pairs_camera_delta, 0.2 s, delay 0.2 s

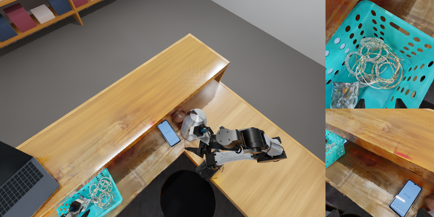R 115 134 724, -83 3 56, 27 -86 44, 79. L -358 468 772, 23 -19 95, 93 32 -16, 33. Camera 1092, 0 -45 -89

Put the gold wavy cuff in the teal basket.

done
